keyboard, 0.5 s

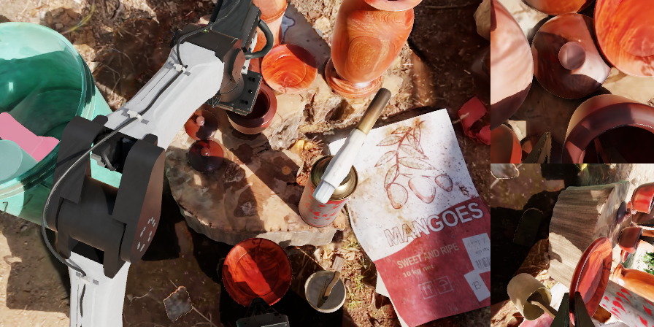R 19 746 56, -12 67 73, -12 -74 66, 6. L -22 761 412, 9 96 26, 95 -1 -32, 41. Camera 806, 0 94 35, 100 0 0

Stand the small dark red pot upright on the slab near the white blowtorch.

R> x6 L> a1 x21
